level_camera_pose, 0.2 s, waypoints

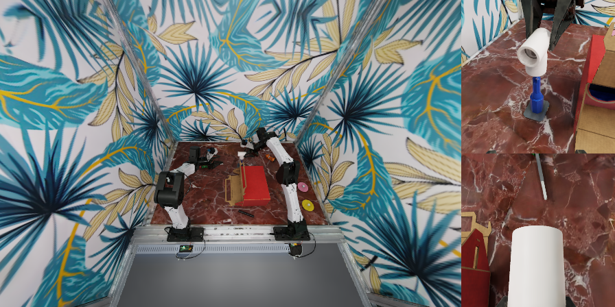R 117 733 583, -70 72 -1, 1 2 100, 33. L -63 719 524, 90 28 33, 34 0 -94, 51. Camera 890, 1 78 63, 100 -2 0
R529683396430572499501502600033 L484680381590528533534500406051

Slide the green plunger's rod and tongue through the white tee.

R529686396429571498501504600000 L484680381590528533534500406050
